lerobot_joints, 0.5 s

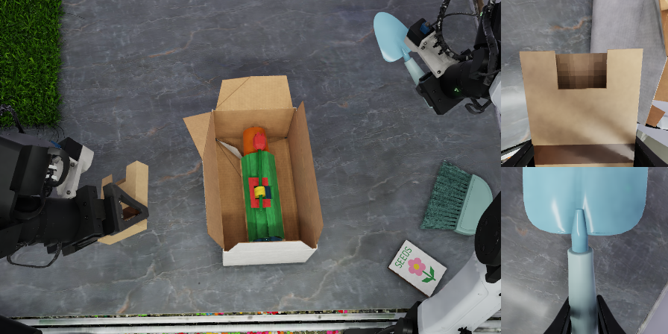R joints -13 109 86 -45 -12 -48, 444 -371 101, 42 12 -90, 58 -80 16, 26. L joints -20 57 48 -54 31 -40, 182 145 160, 19 -62 -76, 14 -76 64, 80. Camera 0 -2 850, 36 -6 -93, -2 -100 5
{"right_j1.pos": -13.2, "right_j2.pos": 109.0, "right_j3.pos": 86.4, "right_j4.pos": -44.7, "right_j5.pos": -12.4, "right_j6.pos": -48.3, "right_grip.pos": 28, "left_j1.pos": -20.4, "left_j2.pos": 56.5, "left_j3.pos": 48.1, "left_j4.pos": -54.5, "left_j5.pos": 30.7, "left_j6.pos": -39.8, "left_grip.pos": 86}

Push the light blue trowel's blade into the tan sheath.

{"right_j1.pos": -8.2, "right_j2.pos": 102.0, "right_j3.pos": 78.1, "right_j4.pos": -28.5, "right_j5.pos": -20.4, "right_j6.pos": -54.1, "right_grip.pos": 0, "left_j1.pos": -12.8, "left_j2.pos": 61.1, "left_j3.pos": 54.6, "left_j4.pos": -47.7, "left_j5.pos": 53.9, "left_j6.pos": -37.1, "left_grip.pos": 42}
